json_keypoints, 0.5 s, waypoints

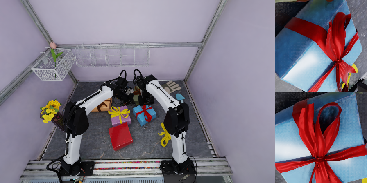R 354 -122 142, -1 0 -100, 17 -99 0, 40. L 369 -43 133, -6 -65 -76, -9 -75 65, 0. Camera -52 -64 791, 64 0 -77, -1 -100 -1
{"right": {"points": [354.5, -121.6, 261.7, 348.5, -92.5, 141.7, 358.6, -151.2, 141.7]}, "left": {"points": [376.5, 34.9, 223.7, 368.1, -50.3, 139.1, 369.8, -35.2, 126.1]}}

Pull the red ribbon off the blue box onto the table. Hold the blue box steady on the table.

{"right": {"points": [354.9, -117.3, 260.9, 347.3, -88.5, 140.9, 358.1, -147.6, 141.0]}, "left": {"points": [377.2, 35.1, 223.9, 368.6, -50.0, 139.2, 370.3, -34.9, 126.2]}}
